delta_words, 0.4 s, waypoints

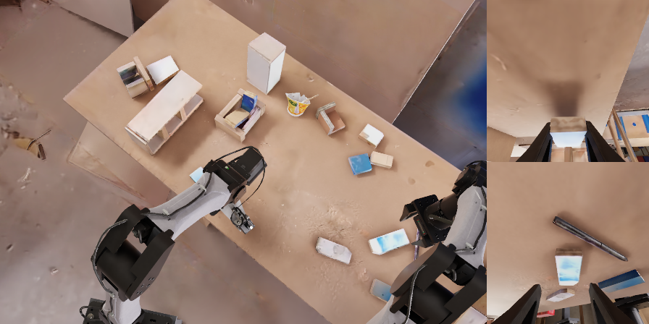R 398 996 207, -26 96 -10, 32 -1 -95, 57. L -71 1025 307, -21 95 24, -76 0 -65, 37. Camera 1060, 0 93 36, 100 0 0

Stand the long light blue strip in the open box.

R right 0 open 1 L left 7 up 73 away 78 tipaway 9 ccw 33 tipright 31 close 11
